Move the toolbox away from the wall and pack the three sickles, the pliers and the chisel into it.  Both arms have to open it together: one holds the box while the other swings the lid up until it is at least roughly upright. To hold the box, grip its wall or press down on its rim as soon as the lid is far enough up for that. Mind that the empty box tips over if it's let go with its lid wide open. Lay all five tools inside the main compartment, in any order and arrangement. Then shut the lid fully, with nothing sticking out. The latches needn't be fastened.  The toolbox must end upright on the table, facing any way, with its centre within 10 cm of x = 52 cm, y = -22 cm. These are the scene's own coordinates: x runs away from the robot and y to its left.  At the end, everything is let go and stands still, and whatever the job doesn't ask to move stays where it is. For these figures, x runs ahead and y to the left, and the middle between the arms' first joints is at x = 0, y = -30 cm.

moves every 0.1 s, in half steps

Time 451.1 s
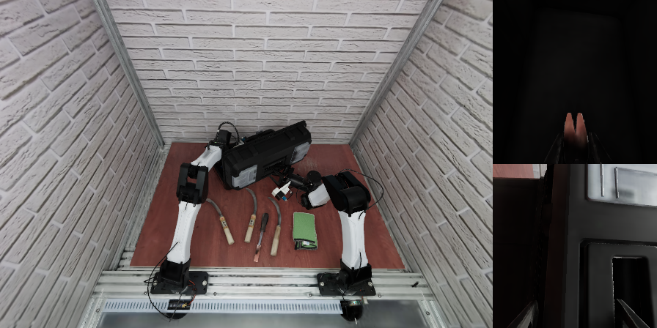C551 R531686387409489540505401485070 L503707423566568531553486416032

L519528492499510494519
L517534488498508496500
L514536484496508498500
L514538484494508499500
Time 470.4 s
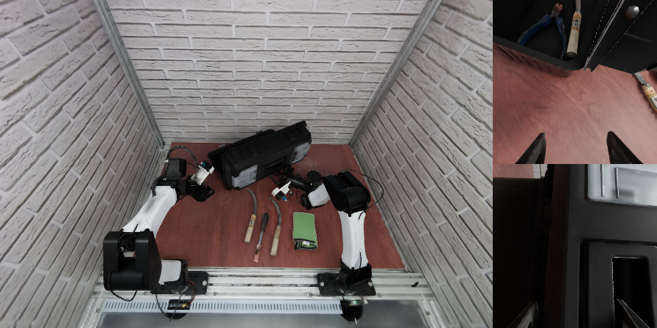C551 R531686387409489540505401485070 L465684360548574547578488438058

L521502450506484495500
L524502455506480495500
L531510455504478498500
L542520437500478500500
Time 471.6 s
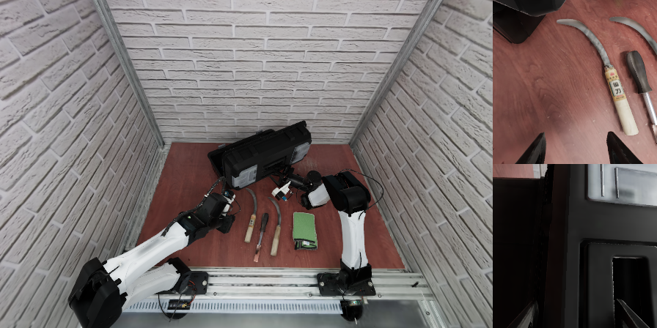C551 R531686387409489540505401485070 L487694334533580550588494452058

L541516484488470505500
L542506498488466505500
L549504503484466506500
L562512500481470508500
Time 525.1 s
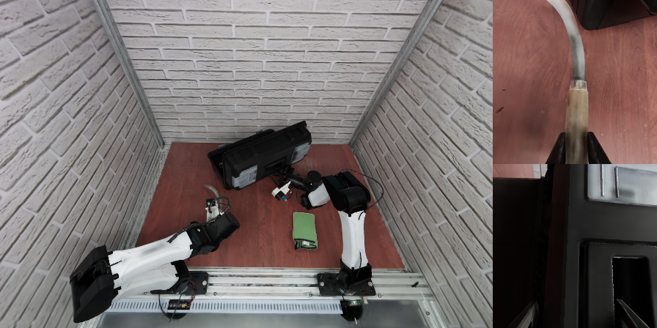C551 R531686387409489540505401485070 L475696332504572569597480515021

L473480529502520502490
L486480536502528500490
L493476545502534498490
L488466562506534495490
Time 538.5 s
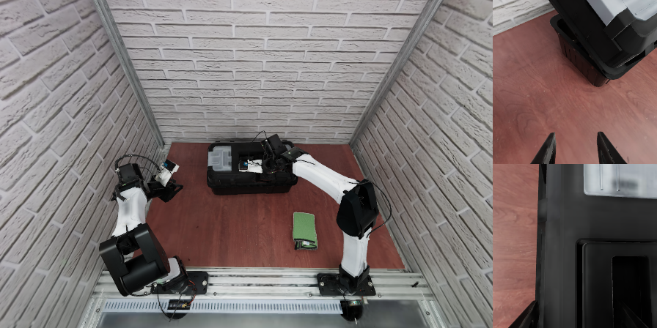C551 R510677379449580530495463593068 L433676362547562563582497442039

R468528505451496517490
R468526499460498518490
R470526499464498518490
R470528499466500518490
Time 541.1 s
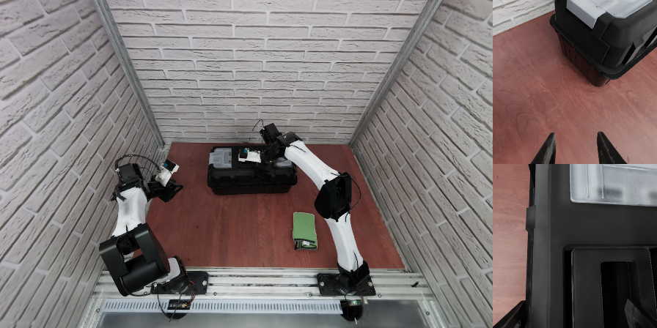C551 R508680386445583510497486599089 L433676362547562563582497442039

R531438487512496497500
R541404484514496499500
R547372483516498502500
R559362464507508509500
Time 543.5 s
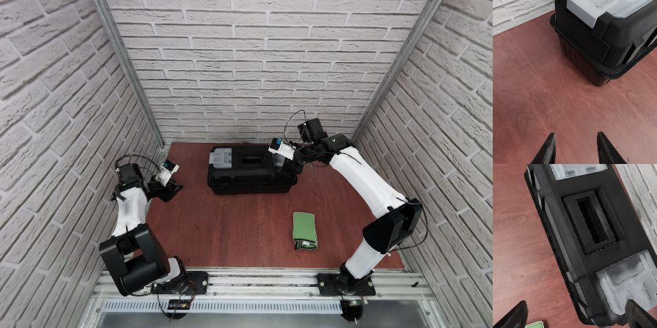C551 R535654372449579533533482593089 L433676362547562563582497442039

R489492469489496509500
R489492467489496509500
R489492467491496509500
R489492467491496509500
R489492467489496509500
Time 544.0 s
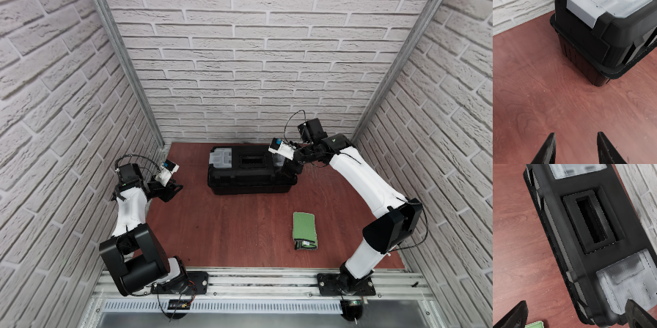C551 R536654372449579534533482593089 L433676362547562563582497442039

R489490467489496511500
R489490467491496511500
R489490467491496511500
R489490467489496511500
R487488467489496511500
R487488467489496511500
R487488467491494511500
R487488467491494511500
R487488467491494511500
R487488467491494511500
R487488467491494511500
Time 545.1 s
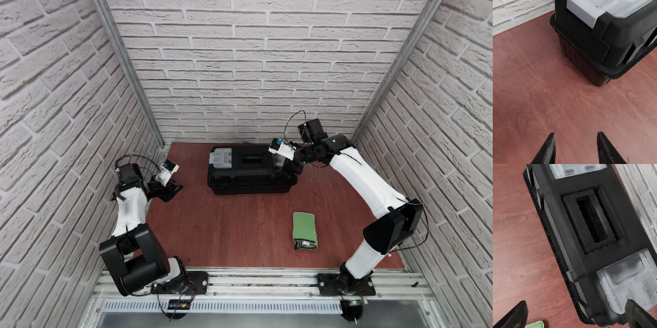C551 R536654372449579534533482593089 L433676362547562563582497442039

R487490469491494509500
R489494475491496507500
R492502483490498505500
R495504486492498503500
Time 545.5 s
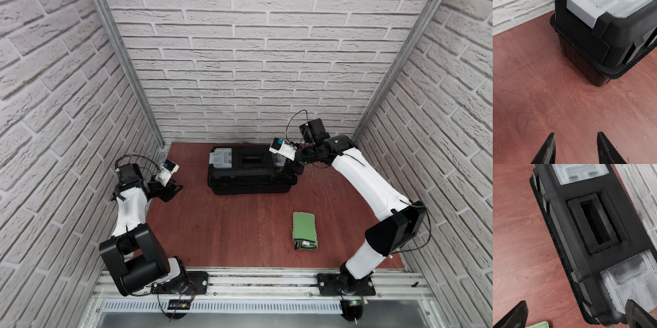C551 R535652370447578532534484593089 L433676362547562563582497442039

R495504486492498503500
R495504488494498503500
R495504488494498503500
R495504488494496503500
R495502488494496503500
R495502488494496503500
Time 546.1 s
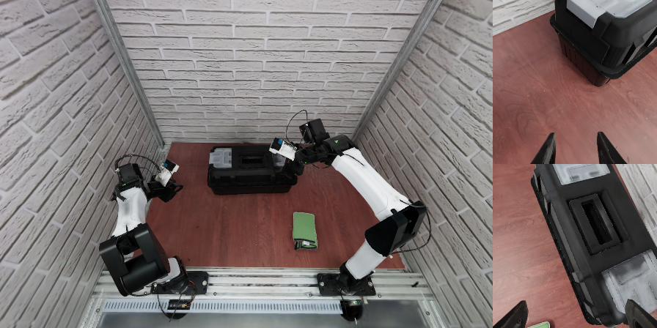C551 R535652370446578532534485593089 L433676362547562563582497442039

R495502488494496503500
R495502490
R495502490
R493502491
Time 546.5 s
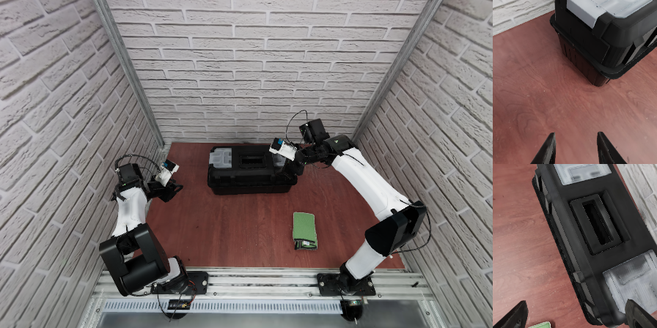C551 R535652370446578531533486593089 L433676362547562563582497442039

R493502491
R495502490
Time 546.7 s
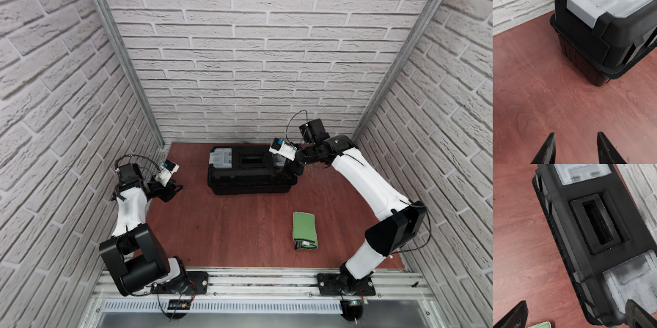C551 R535652370446578531533486593089 L433676362547562563582497442039

done
